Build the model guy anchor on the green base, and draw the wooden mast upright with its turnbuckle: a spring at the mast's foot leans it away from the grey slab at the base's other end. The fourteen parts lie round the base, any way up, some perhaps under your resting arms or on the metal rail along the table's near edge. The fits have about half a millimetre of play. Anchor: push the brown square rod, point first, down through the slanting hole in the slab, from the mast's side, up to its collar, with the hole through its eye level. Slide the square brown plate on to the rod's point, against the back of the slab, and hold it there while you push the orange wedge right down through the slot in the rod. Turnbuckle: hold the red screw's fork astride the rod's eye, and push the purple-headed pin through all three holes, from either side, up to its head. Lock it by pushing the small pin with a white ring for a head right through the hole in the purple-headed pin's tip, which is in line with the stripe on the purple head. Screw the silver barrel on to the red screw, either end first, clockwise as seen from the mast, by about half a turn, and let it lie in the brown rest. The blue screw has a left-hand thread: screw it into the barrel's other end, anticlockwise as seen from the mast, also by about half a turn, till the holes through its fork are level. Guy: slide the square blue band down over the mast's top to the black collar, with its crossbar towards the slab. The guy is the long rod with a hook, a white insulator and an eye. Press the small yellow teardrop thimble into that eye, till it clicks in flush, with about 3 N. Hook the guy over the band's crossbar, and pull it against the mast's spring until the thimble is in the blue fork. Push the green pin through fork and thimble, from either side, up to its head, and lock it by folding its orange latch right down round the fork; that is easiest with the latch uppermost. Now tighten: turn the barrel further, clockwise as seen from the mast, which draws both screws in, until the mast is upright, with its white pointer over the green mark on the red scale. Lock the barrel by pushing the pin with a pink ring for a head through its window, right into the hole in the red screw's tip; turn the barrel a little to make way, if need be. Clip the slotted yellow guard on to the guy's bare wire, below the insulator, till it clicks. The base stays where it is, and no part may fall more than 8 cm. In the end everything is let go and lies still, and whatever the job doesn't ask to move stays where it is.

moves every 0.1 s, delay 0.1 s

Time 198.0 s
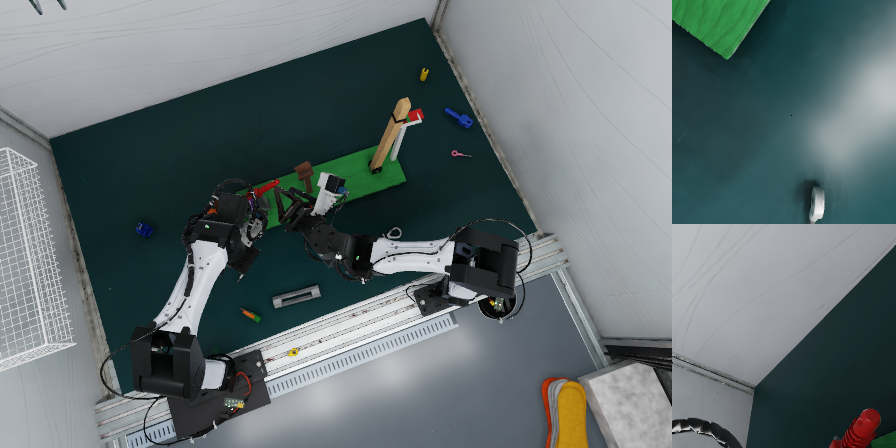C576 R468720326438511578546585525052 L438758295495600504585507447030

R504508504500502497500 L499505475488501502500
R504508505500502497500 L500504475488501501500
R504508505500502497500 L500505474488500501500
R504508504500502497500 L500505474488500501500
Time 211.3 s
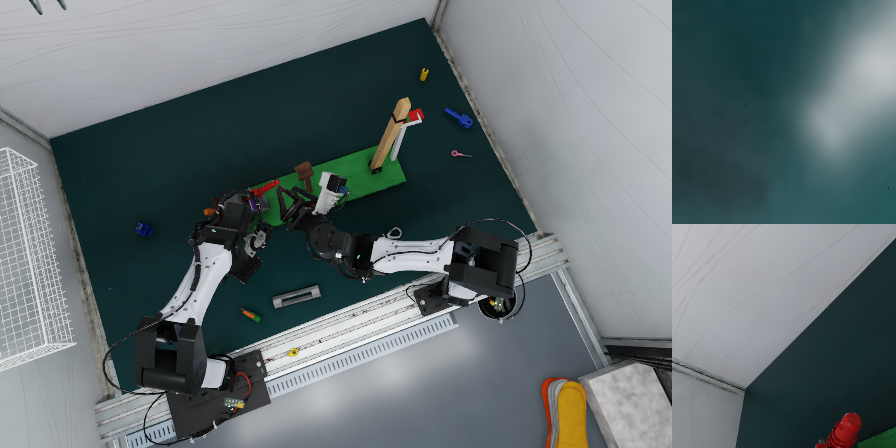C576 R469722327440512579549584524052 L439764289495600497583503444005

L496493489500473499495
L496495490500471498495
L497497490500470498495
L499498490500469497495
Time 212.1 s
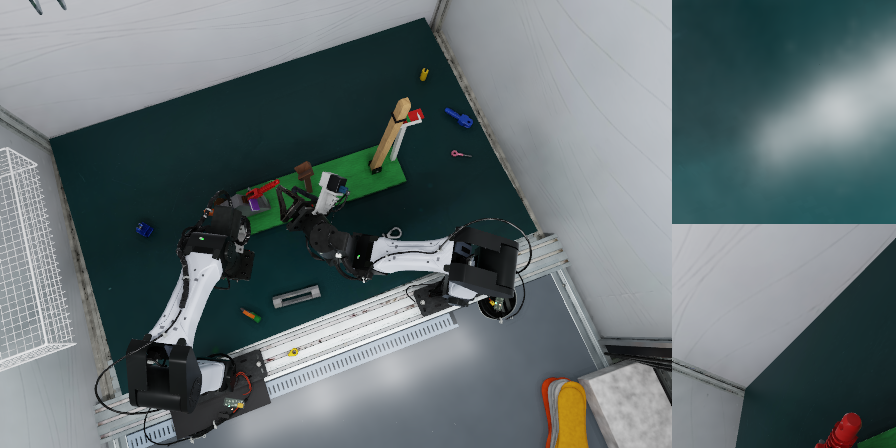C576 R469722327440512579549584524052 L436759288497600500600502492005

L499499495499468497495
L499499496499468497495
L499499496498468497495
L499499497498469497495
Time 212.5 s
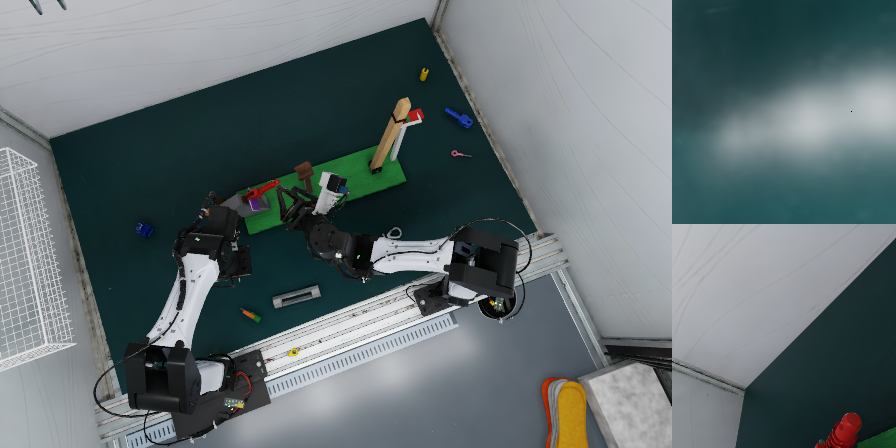C576 R469722327440512579549584524052 L435759287500600500598500520005

L499499498498469498495
L499499499498469498495
L499498501498469498495
L498499502498468498495
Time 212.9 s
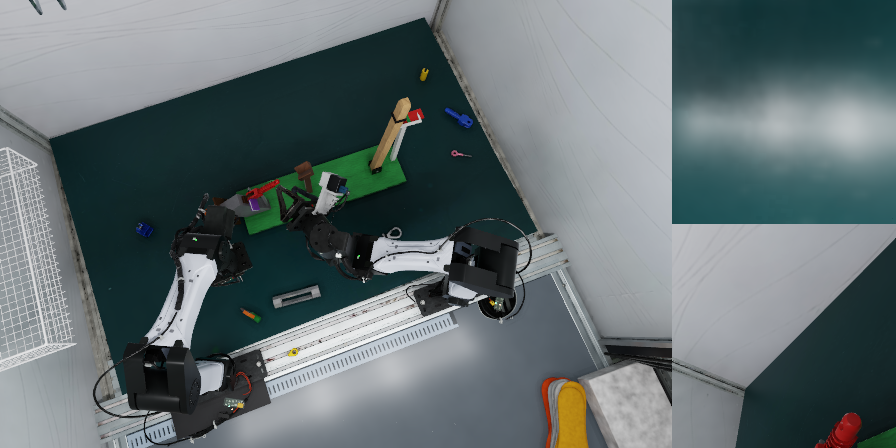C576 R469722327440512579549584524052 L435759287501600499588499547005

L498499504498468498495
L498500504498468498495
L499501505498469498495
L498503505497469498495
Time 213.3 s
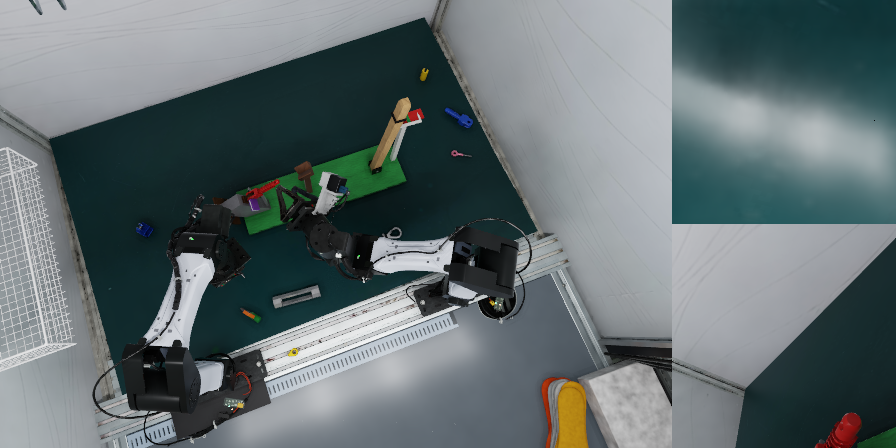C576 R469722327440512579549584524052 L434758287503600499572498570005

L498504506497469498495
L498505507497468498495
L498506507497469498495
L498506508498469498495
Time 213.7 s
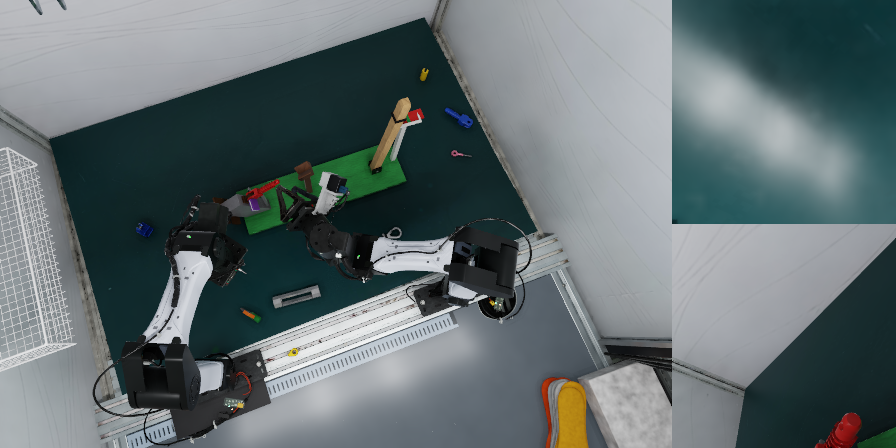C576 R469722327440512579549584524052 L433758288505600498549499587005

L498507508498469498495
L498507508498468498495
L497508508498468498495
L497509507498468498495
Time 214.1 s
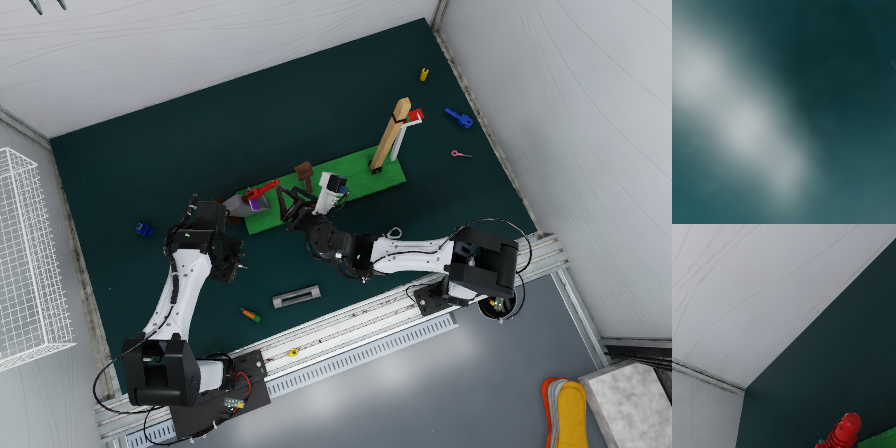C576 R469722327440512579549584524052 L433759289507600499523499597005

L497510507498469498495
L497511506498469498495
L497512504497469498495
L497513502497468498495
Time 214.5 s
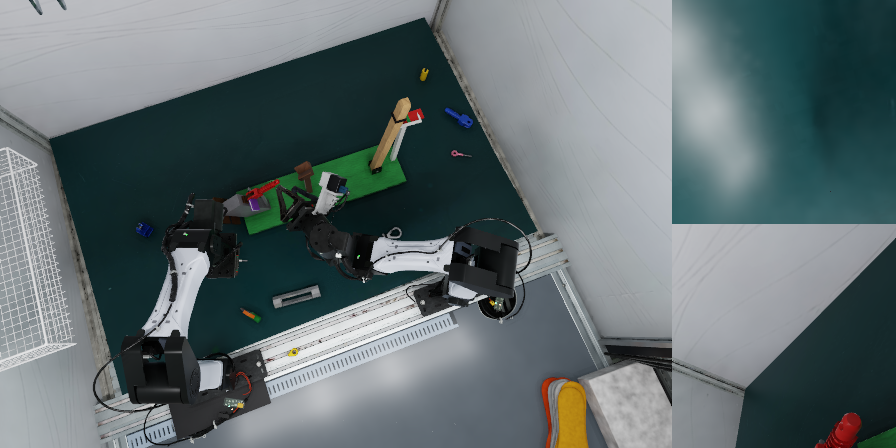C576 R469722327440512579549584524052 L432760291508600502495498600005

L496515500496468498495
L497519498496476498495
L498522497496485498495
L499520496497492499495
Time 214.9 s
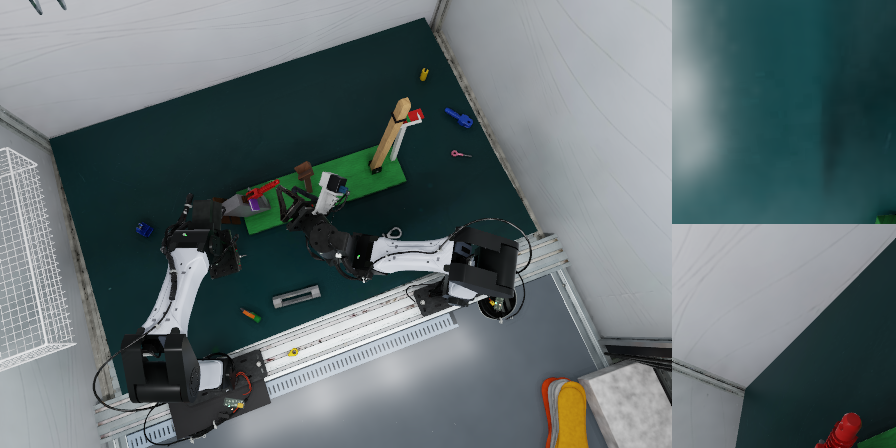C576 R469722327440512579549584524052 L431762292509600504470499595005

L499519496497495499495
L499517497497496499495
L499518496497497499495
L499519495497497499495
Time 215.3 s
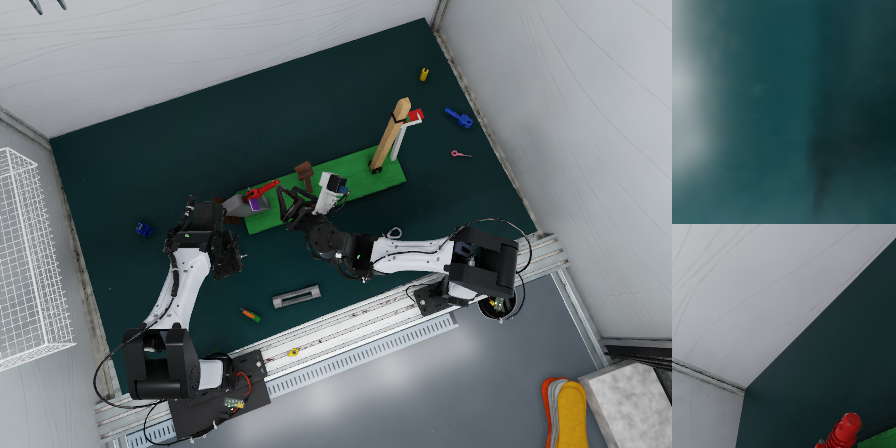C576 R469722327440512579549584524052 L431765293509599505467499594005

L499519494497498499495
L499519495497498499495
L499516496497498499495
L499514495496498499495
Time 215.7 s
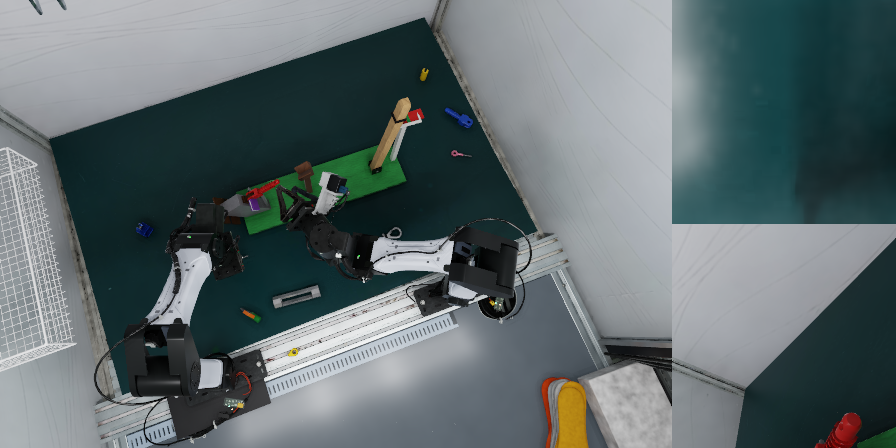C576 R469722327440512579549584524052 L431768292509599505466499594005

L499511495496498500495
L499510494496498500495
L499509494497498500495
L499509494497498500495
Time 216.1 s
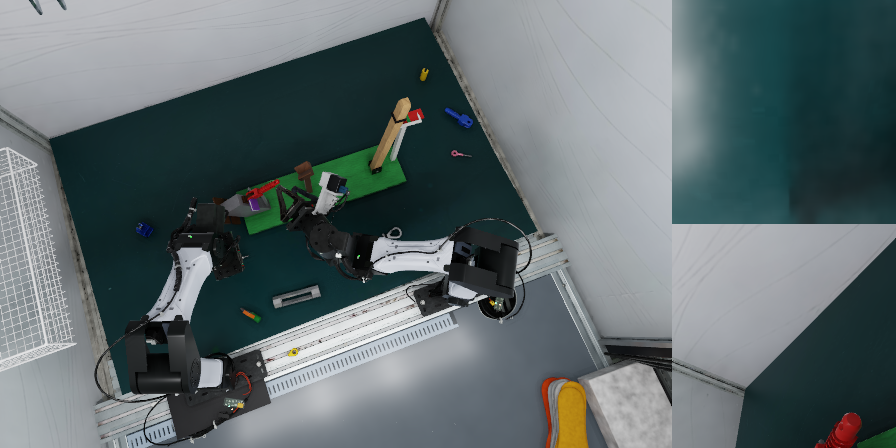C576 R469722327440512579549584524052 L431769293509599505466499594005

L499509494496498500495
L499509493496498500495
L499509493496498500495
L499509493496498500495
L499509493496498500495
L499509493496499500495
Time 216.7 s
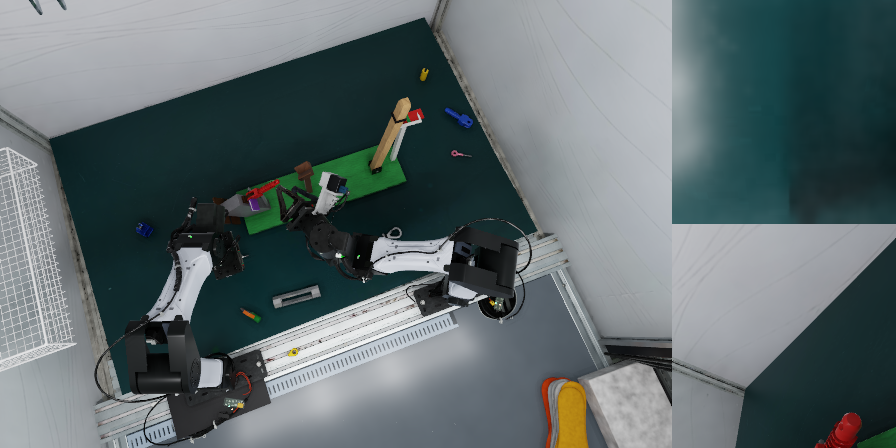C576 R469722327440512579549584524052 L431769293509599505466498594005

L499508493497499500495
L499506495
L499504497
L499502498
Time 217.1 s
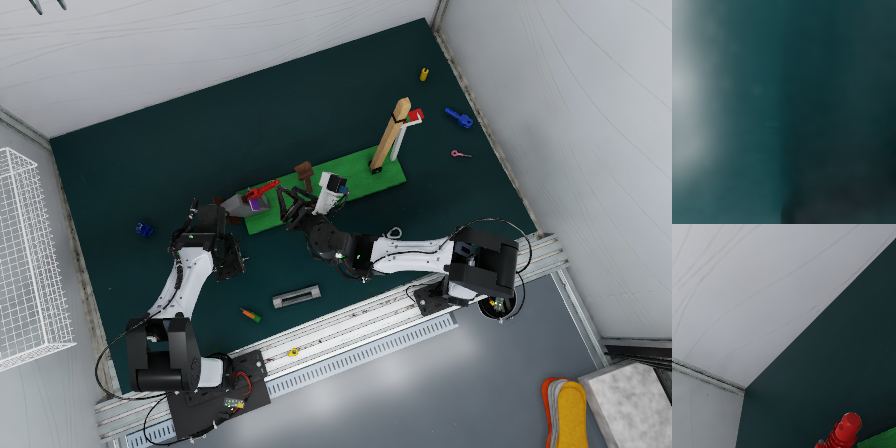C576 R469722327440512579549584524052 L431770292509600503465501594005

L499502498
L499502497
L499502497
L499502497
L499503497
L499502497
L499502498
hold
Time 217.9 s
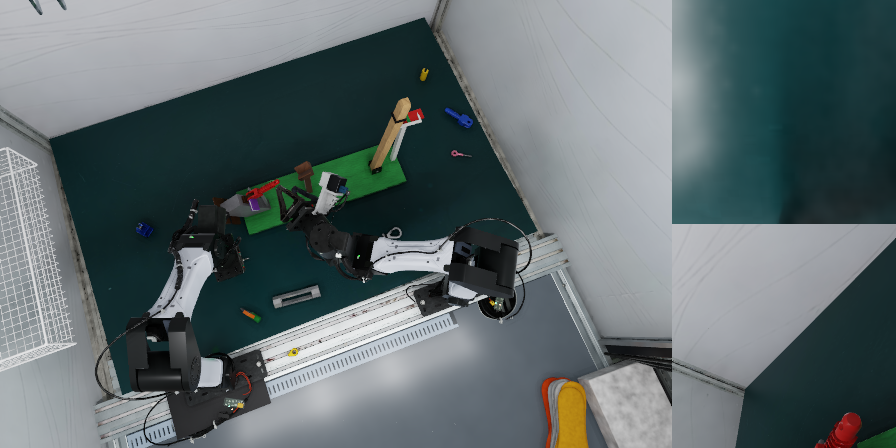C576 R469722327440512579549584524052 L431771291509600503465501594005

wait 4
L500501499499499500537
L500501500499500500537
L500501500499500500525
hold
hold
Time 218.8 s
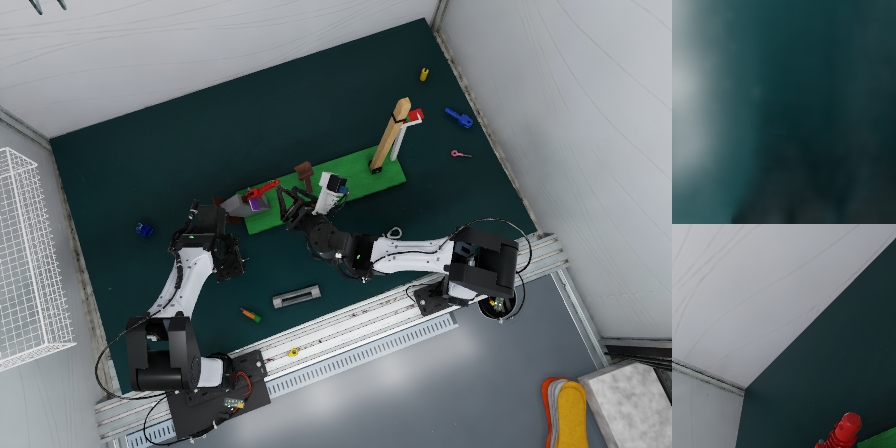C576 R469722327440512579549584524052 L431771291509600502464501593041

hold
L499488499
L498476499
L495470499502504499488
L493466500505508499488
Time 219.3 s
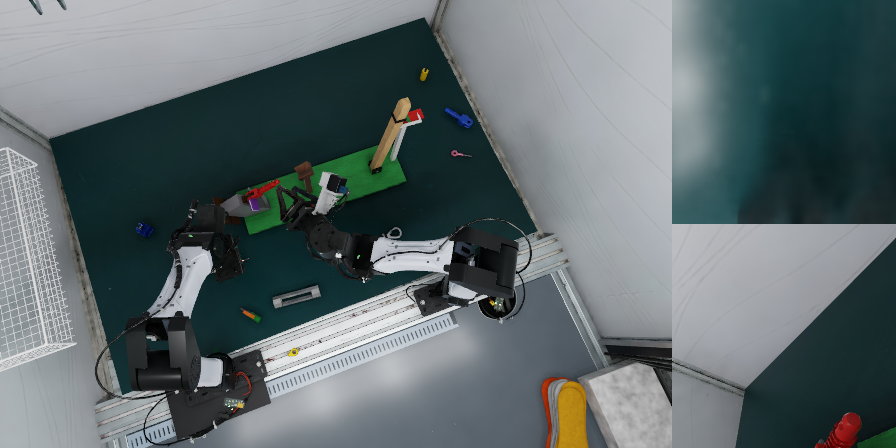C576 R469722327440512579549584524052 L431769291509600500464503593038

L492472498507515498494
L492479498509522498500
L493485499510526497500
L493488499511529497500
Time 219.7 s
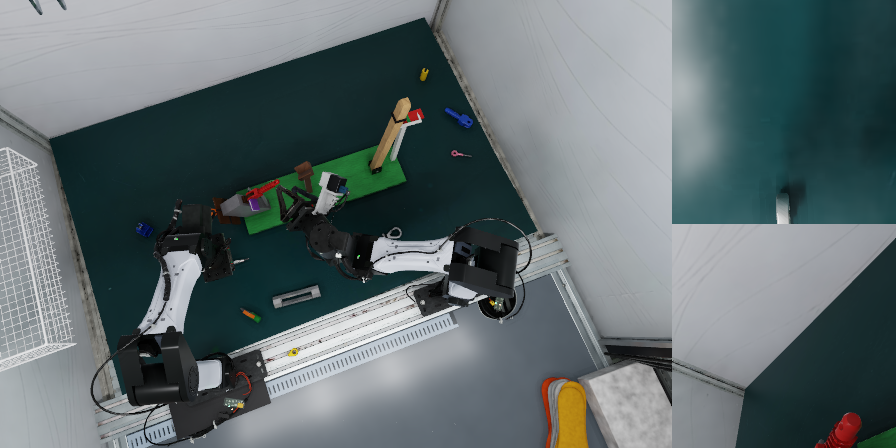C576 R469722327440512579549584524052 L427763291511599505474498597030

L495490497511530498500
L496491498512531498500
L498490500514531499500
L498490501515531499500
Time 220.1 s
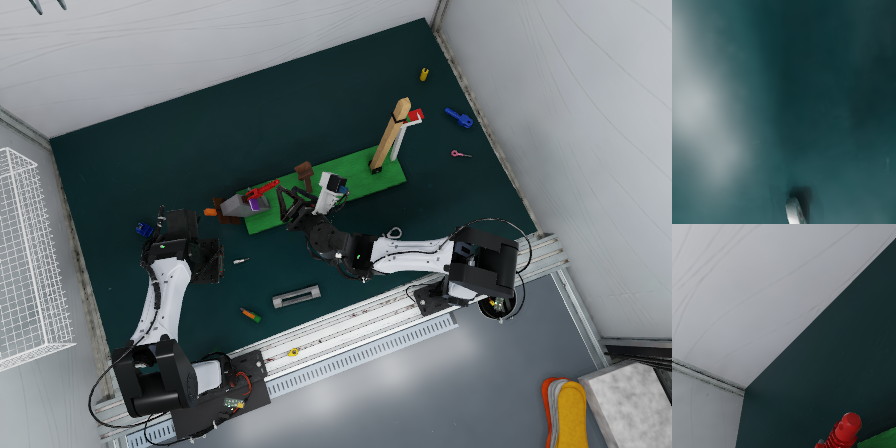C576 R469722327440512579549584524052 L423762289515598509498491600030

L499491502515531499500
L499491503515531500500
L499492503515531500500
L500491503516531500500
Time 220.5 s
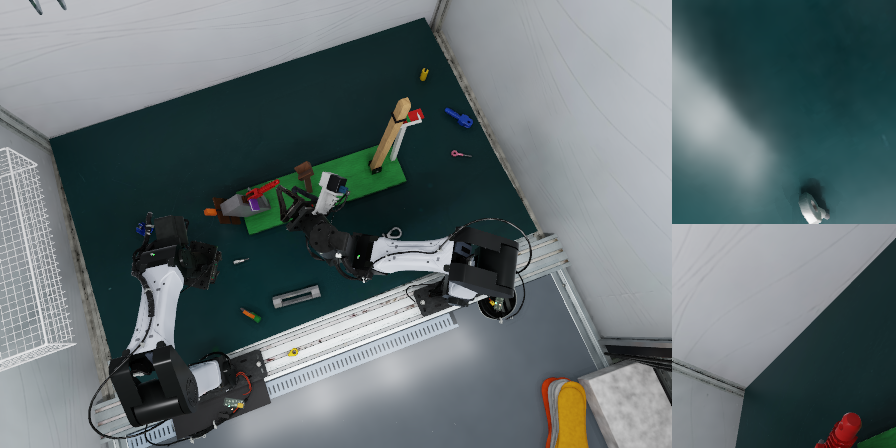C576 R469722327440512579549584524052 L421762289520597514523482596030

L500491503516531500500
L501491504517531500500
L502491504517531501500
L502491504517531501500
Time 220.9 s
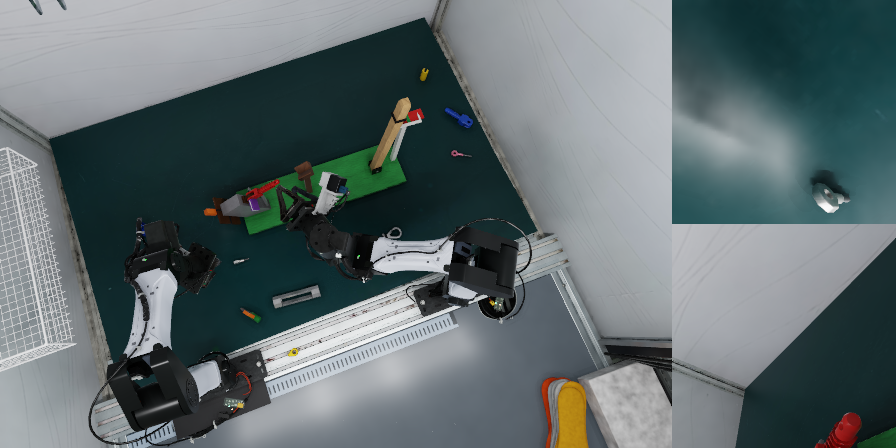C576 R469722327440512579549584524052 L420762288525595517547473584030

L502491504518531501500
L502491504518531501500
L503492504518530501500
L504491504519530501500
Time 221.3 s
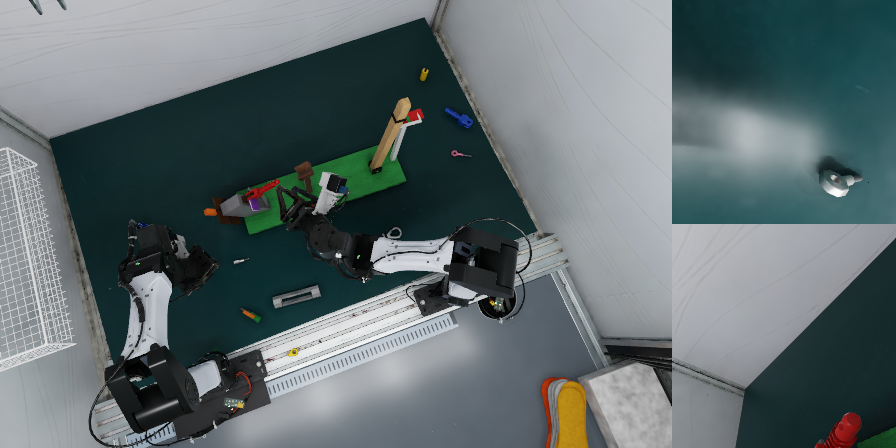C576 R469722327440512579549584524052 L420761288530593521566464566030

L505492504519530501500
L505492504519530501500
L505492505520530501500
L505492504520530500500
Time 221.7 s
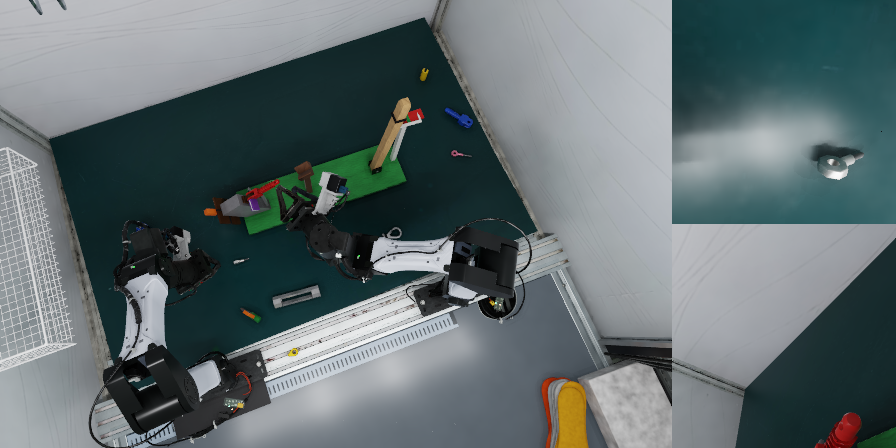C576 R469722327440512579549584524052 L420761288535590524580458542030

L505494504519529500500
L506495504519529500500
L507496504519529500500
L507496503519529500500
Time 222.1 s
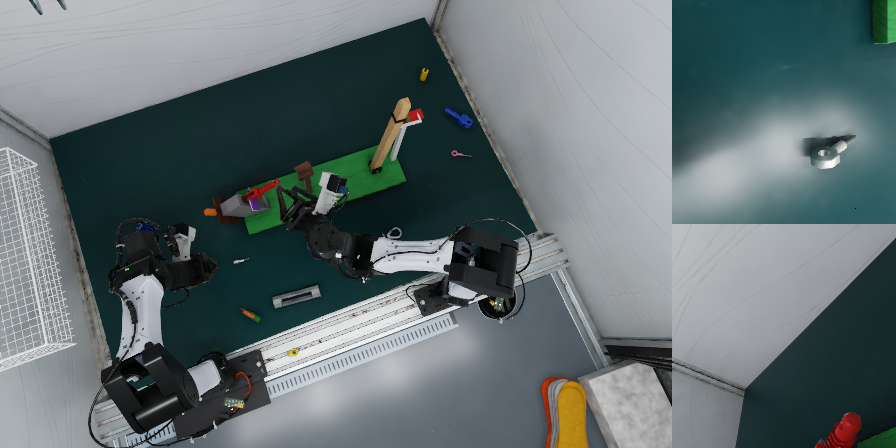C576 R469722327440512579549584524052 L420760289541587528588455514030

L507495503519528500500
L508495503519528500500
L508495503520528499500
L507495504520527499500
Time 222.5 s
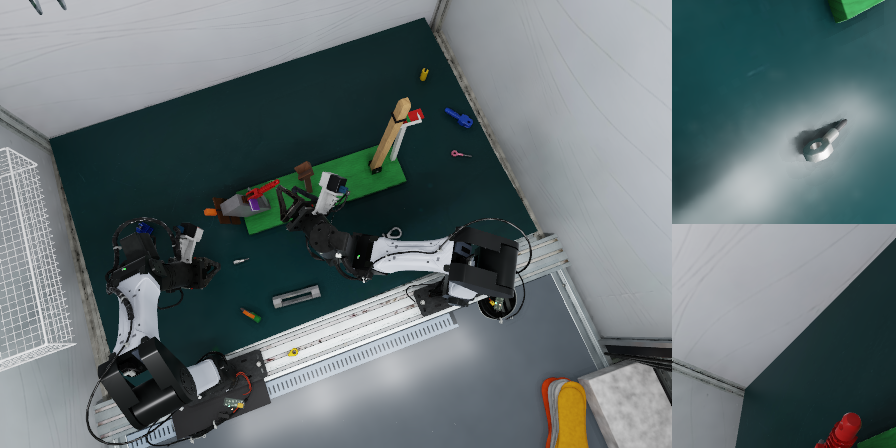C576 R469722327440512579549584524052 L421760289546584529589456485030

L507494504521527499500
L507493505521527500500
L507492506522527500500
L506492506523526500500
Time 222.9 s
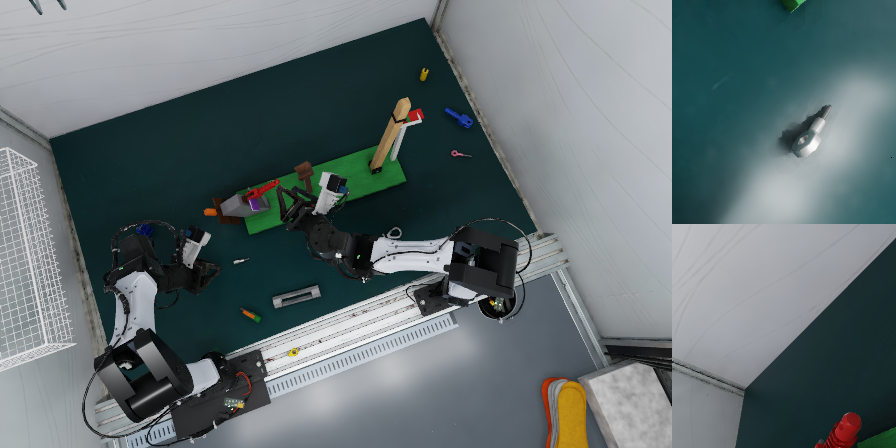C576 R469722327440512579549584524052 L422761288553580529582461459030

L505492508523526500500
L505491508524525500500
L505492508524525500500
L505492508524525500500
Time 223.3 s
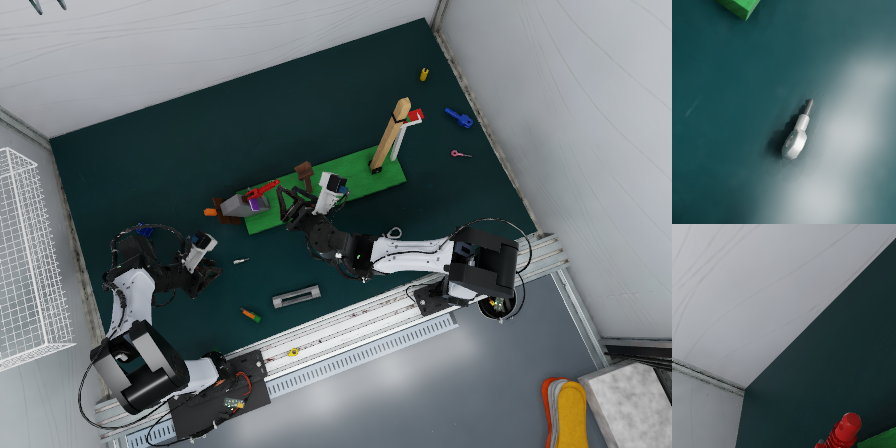C576 R469722327440512579549584524052 L423762288558576528570471435030

L504493508523525501500
L504493508523525501500
L504493507522523500500
L505493506520521500500
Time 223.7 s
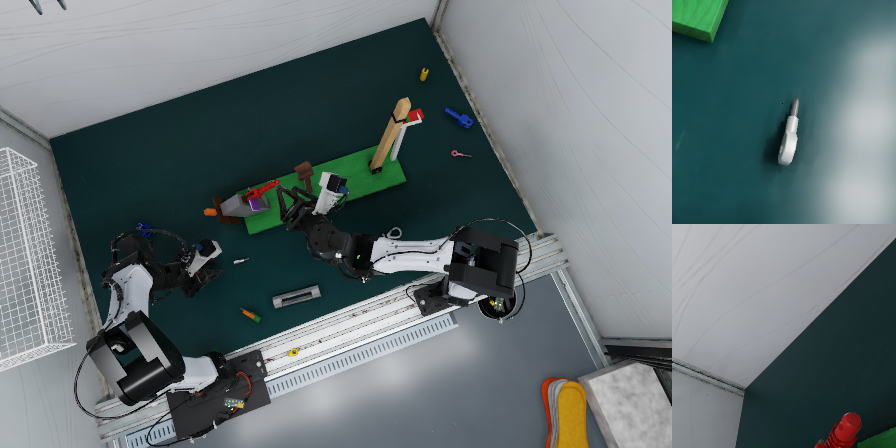C576 R469722327440512579549584524052 L423763288562573527554485417030

L505493505517516499500
L505492505514513498500
L504491505510508497500
L504491505507505497500
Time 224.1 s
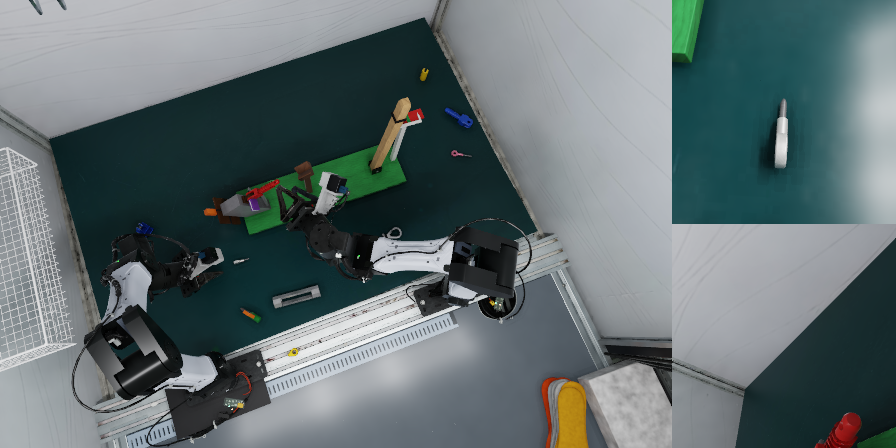C576 R469722327440512579549584524052 L423763288565572526540497409030

L504490505506503497500
L504490505505502496500
L504490505504501496500
L504490505504501496500
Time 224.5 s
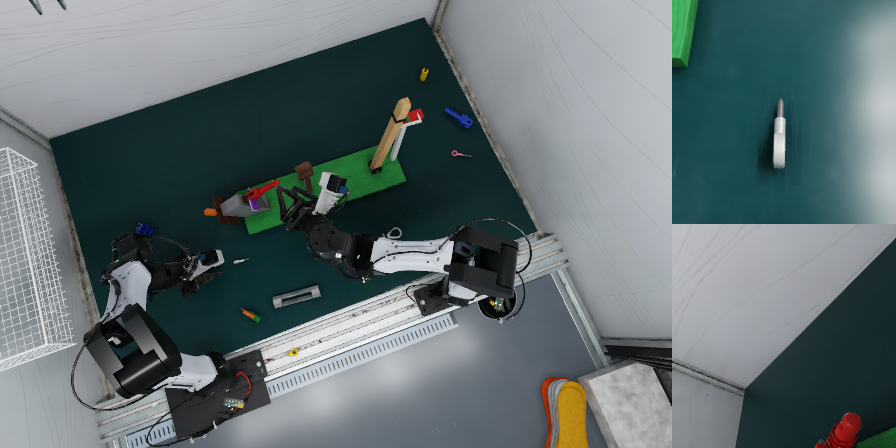C576 R469722327440512579549584524052 L423763288565571526538499407030

L504490506504501496500
L504490505504501496500
L504490505504501496500
L504491505503501496500
L504491505503500496500
L504491505503500496500
L504491505503500496500
L504491505503500496500
L505491505503500496500
L505491505503500496500
L504491505504500496500
L504491505504500496500
L505491505503500496500
L505491505503500496500
L505491505503500496500
L504491505504500496500
L504491505503500496500
L504492504503501496500
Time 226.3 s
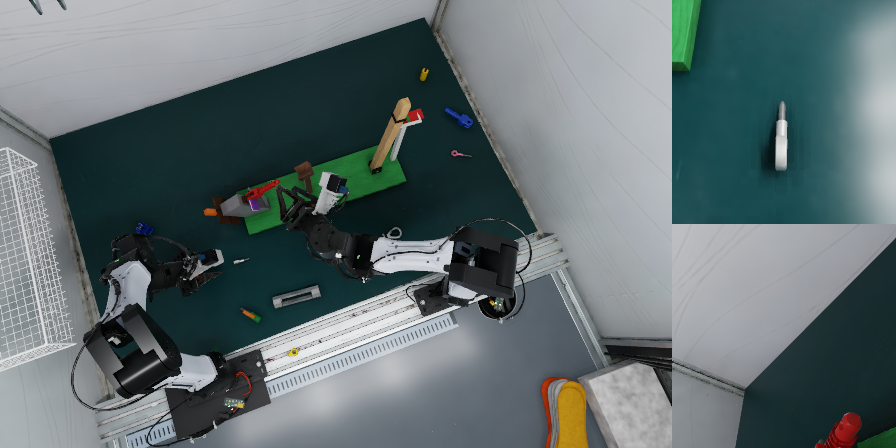C576 R469722327440512579549584524052 L423763288566571526537500407030

L503492504503501497500
L503493503503501497500
L503494503502500497500
L503494503502500497500
L503494503502500497500
L512499506502501497500
L518504509502502497500
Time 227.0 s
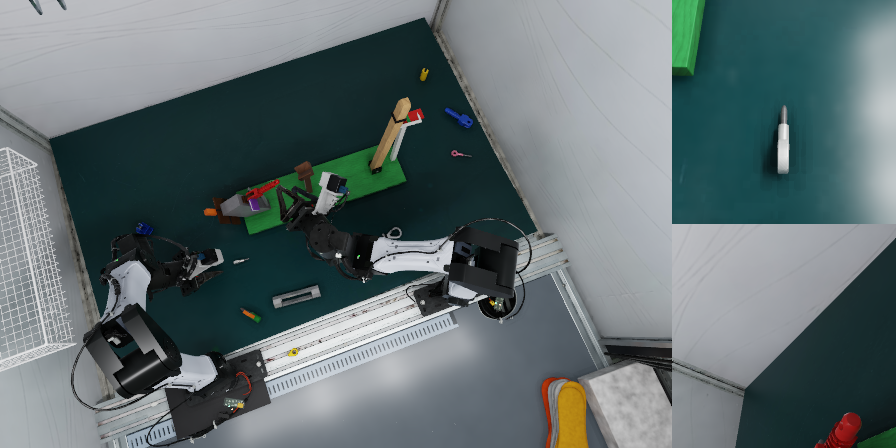C576 R469722327440512579549584524052 L423762289566570527538500407030

L521508510502502498500
L518508507
L512509506
L509509506
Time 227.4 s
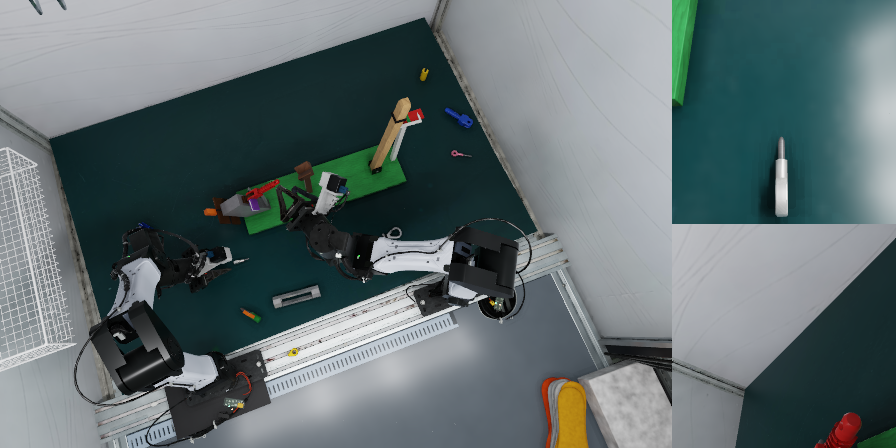C576 R469722327440512579549584524052 L428764291567569526535500406030

L509510505
L510510504
L509508504
L509508504
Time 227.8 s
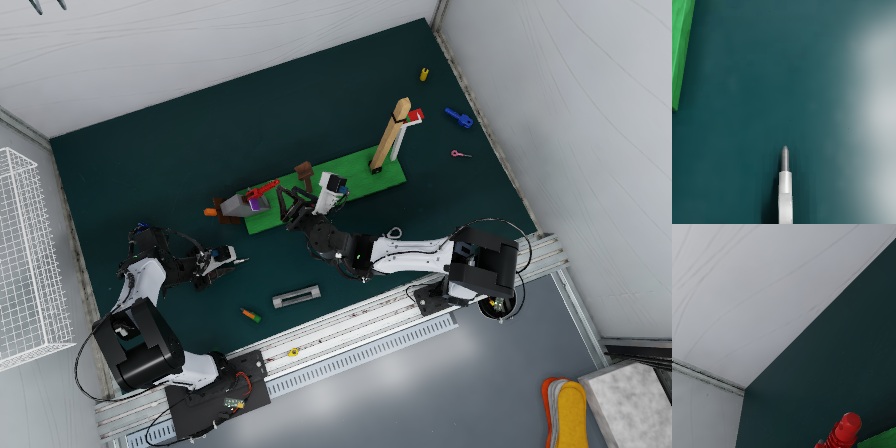C576 R469722327440512579549584524052 L430767292567569526536500407030

L509508504
L509508504
L507506503
L506503503
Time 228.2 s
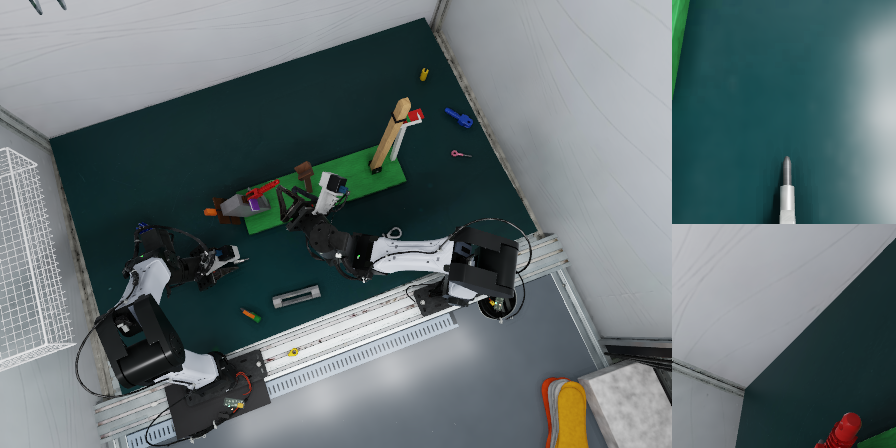C576 R469722327440512579549584524052 L431769292567570526536500407030

L505501502
L505501501
L505501500
L505501500
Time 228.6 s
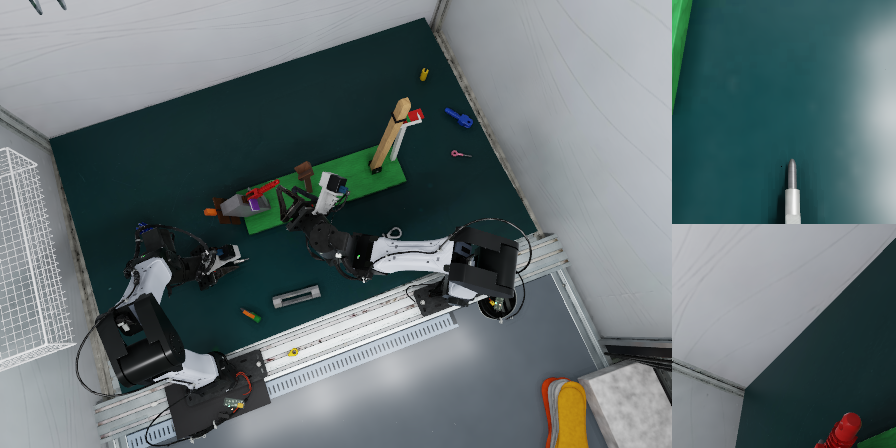C576 R469722327440512579549584524052 L431770293567570527536501407030

L505501500
L505501500
L505501500
L505501500
L505501500
L505501499
L503500500
hold
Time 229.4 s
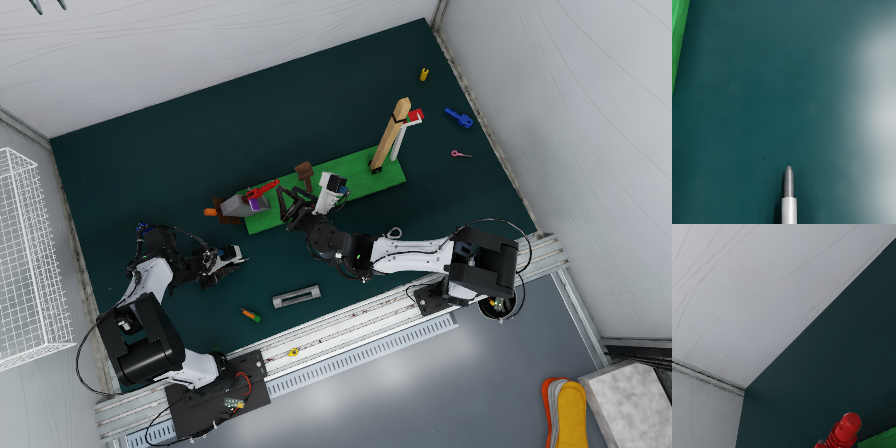C576 R469722327440512579549584524052 L433770293568569527536501407030

hold
hold
L500500500500500500470
L500500500500500500470
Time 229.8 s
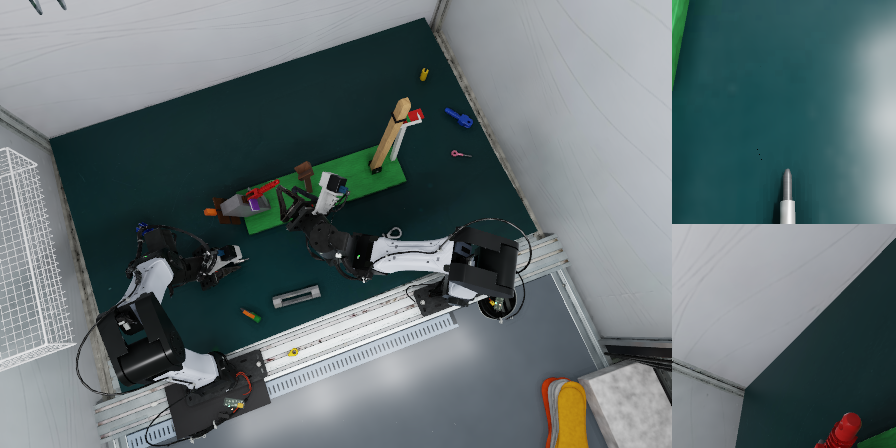C576 R469722327440512579549584524052 L433770293568568527536501407020

L500500500500500500489
L500500500500500500495
L500500500500500500495
L500500500500500500495
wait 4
R490510495500501497482 L500491500
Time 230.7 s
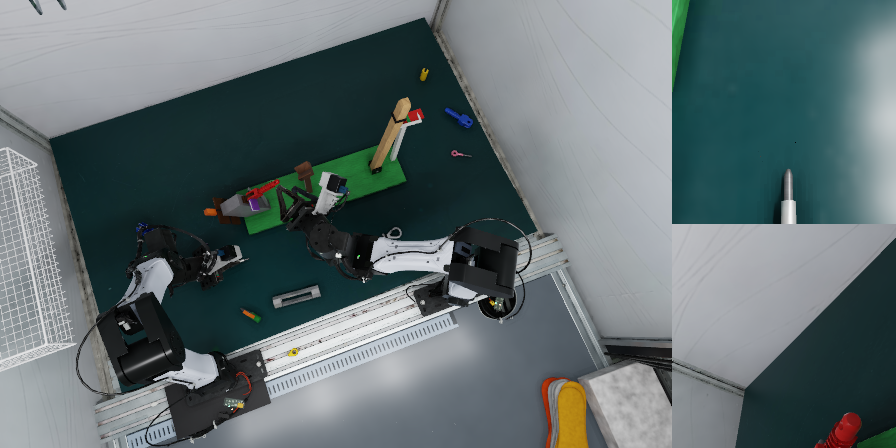C576 R469722327440512579549584524052 L433770293568568527536501407005

R480520490500501495482 L500482500
R473526488500502493490 L500475500
R471527483500501493500 L498464508500501503495
R473524483501502494500 L497456514499501507495
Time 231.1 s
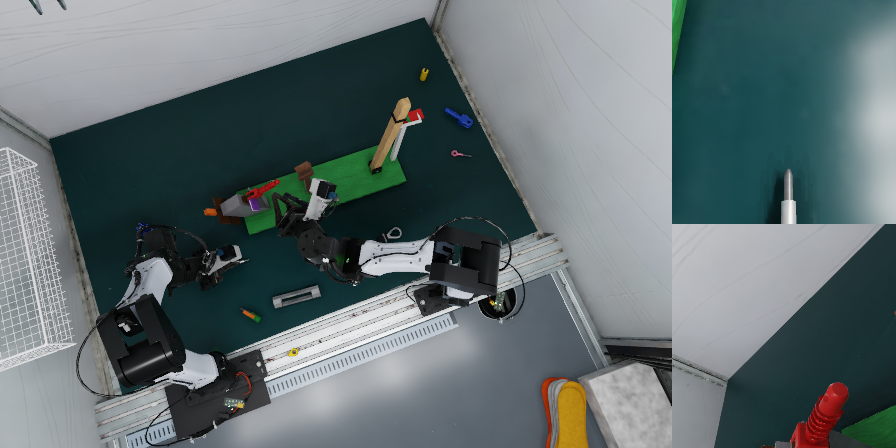C576 R463730324441517579555580524034 L433767292568568526536499407005

R477523484501503494500 L496456516497502509495
R480524485501503494500 L494458515494502512495
R484524485501503494500 L492461514491501513495
R487521487501503495500 L491465513490501514495
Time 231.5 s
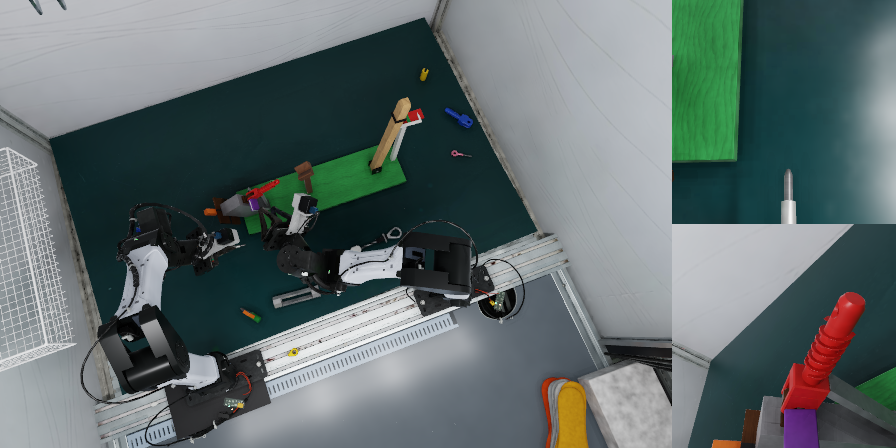C576 R455738319442520579560576525034 L433754301564572524533502406005

R490517489501503496500 L490469515489501514495
R493513492501503497500 L490475517487500515495
R494509494500503497500 L489480516487500515495
R496506496 L490482519489500516495
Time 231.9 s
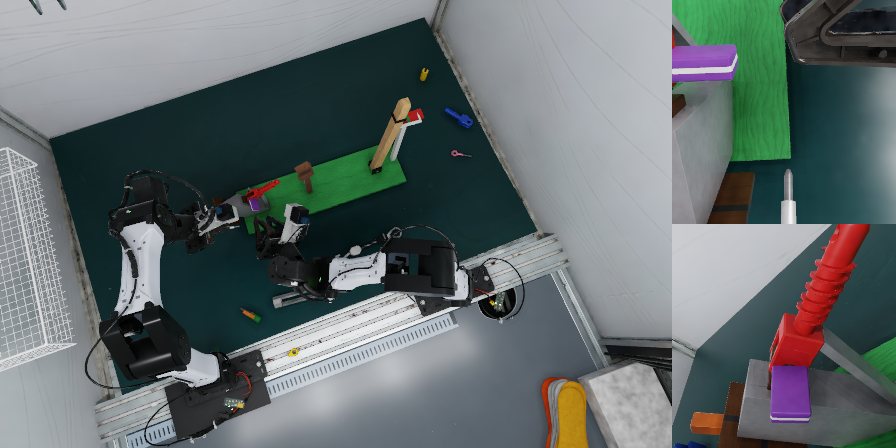C576 R452744315444522580564573525034 L432743310556581520530502405005

R498503497 L490483520490499517495
R500503498 L490485521491499517495
R500503499 L491491512492498513495
R500503499 L493493507493497512495
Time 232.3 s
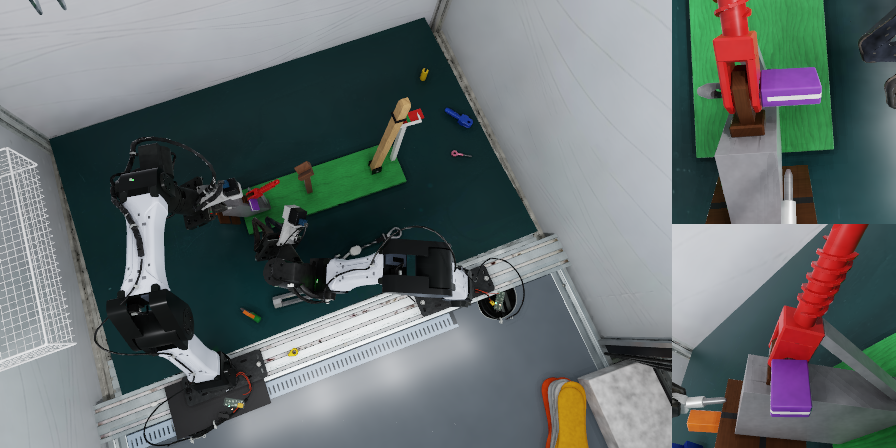C576 R451744315445523580565572524034 L431737321545588515529501404005

R499503498 L495493505494496511495
R499503498 L497491509497496511495
R499503498 L498491509498496510495
R499502498 L496493506498496509495
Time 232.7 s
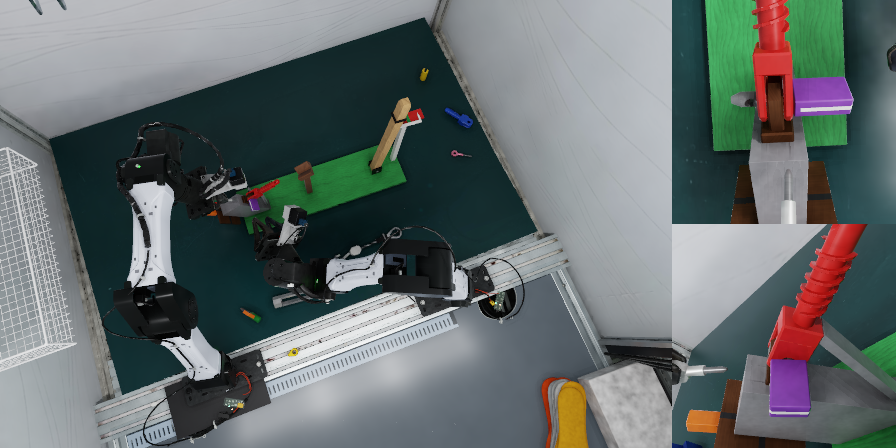C576 R451744315445523580565572524034 L432735324538592512531500405005

R499503498 L493495504498497507495
R499502498 L493496504499497507495
R500502499 L494496505499497507495
L495495507500497507495
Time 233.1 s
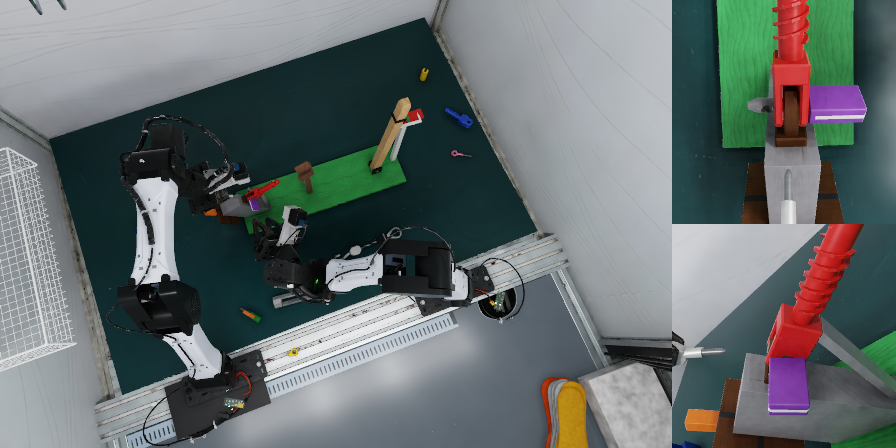C576 R451745315445523580565572524034 L433734326535593512533500406005

L496494508500498507495
L495495505500498506495
L493497502500498506495
L493498500499499505495
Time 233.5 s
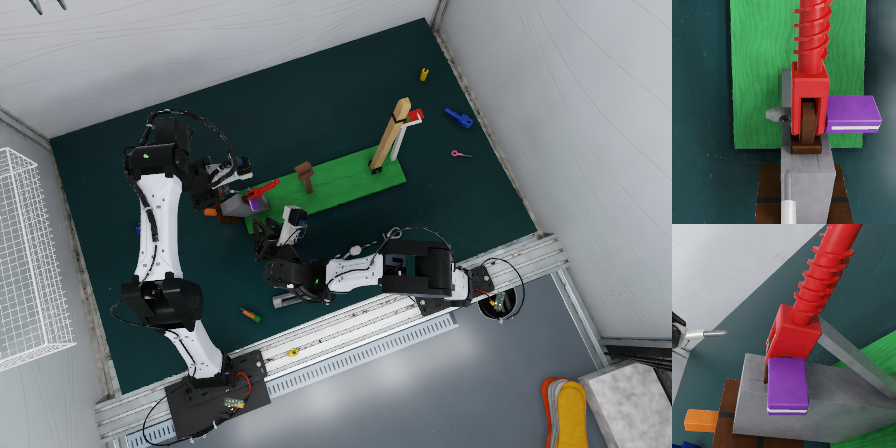C576 R451745315445523581565572524034 L434733328532594513534501406005

L493498500500499505495
L493498500500499504495
L494498501500499504495
L494498501500500504495
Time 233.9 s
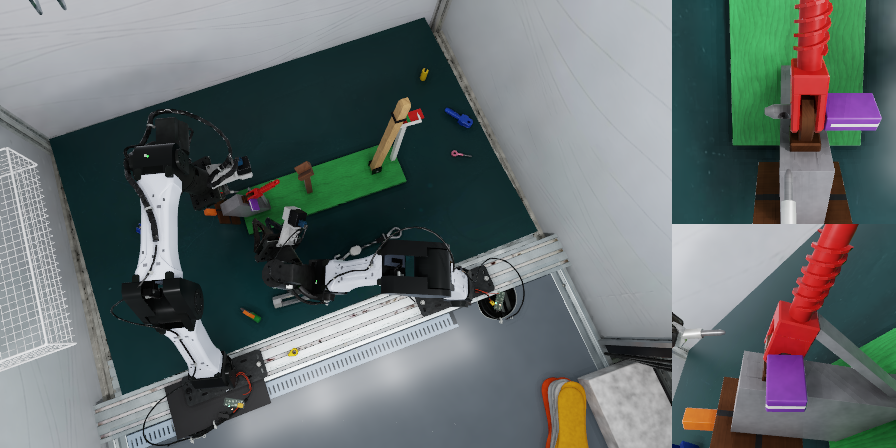C576 R451745315446523581566572524034 L434733328531594512535501406006

L494498501501500504495
L494498501501500504495
L494498501501500504495
L494498501501500504495
L494498501501500504495
L494498501501500504495
L494498501501500504495
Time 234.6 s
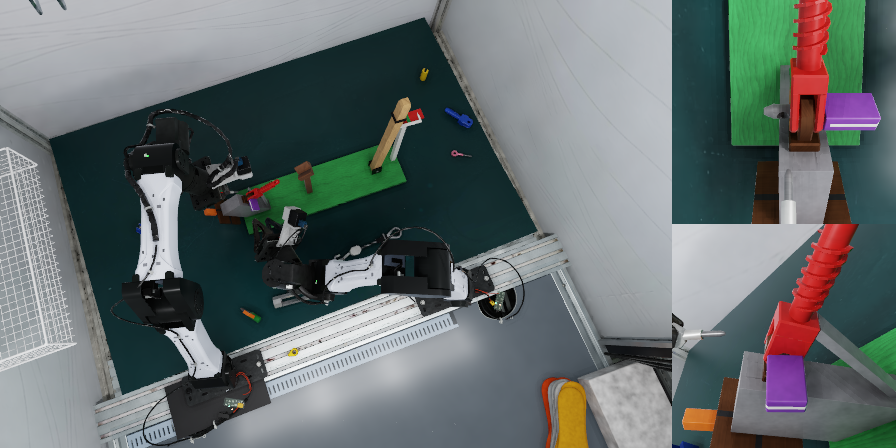C576 R451745315446523581566572524034 L434733328531594512535500406006

L494497501501500504495
L496497501
L497497501
L499498500
